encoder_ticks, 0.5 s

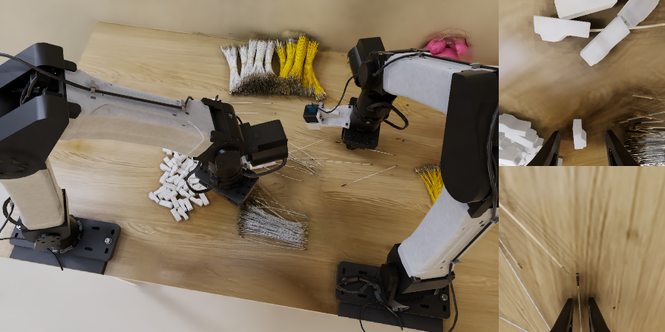R joints 17 104 61 -47 1 -68, 293 -224 13, 0 -1 -100, 100 -10 0, 17. L joints -65 108 66 -48 0 -41, 138 16 13, 0 0 -100, -41 -91 0, 46. Camera -102 -63 704, 40 6 -91, 16 -99 0
2238,3235,2747,1509,2057,1275,17,1308,3277,2803,1498,2046,1579,46

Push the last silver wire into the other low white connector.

2238,3235,2741,1513,2057,1273,17,1308,3276,2803,1489,2047,1578,46
